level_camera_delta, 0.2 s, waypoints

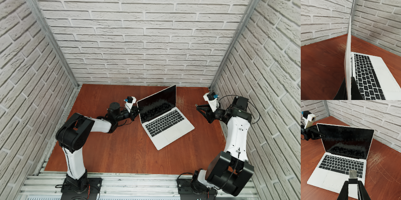R 277 616 448, -63 43 64, 71 1 70, 13. L -46 742 531, 87 13 48, 50 -23 -83, 5. Camera 882, 1 78 63, 100 -2 0

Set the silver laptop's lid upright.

R499500499499501500493 L471480532512534496495
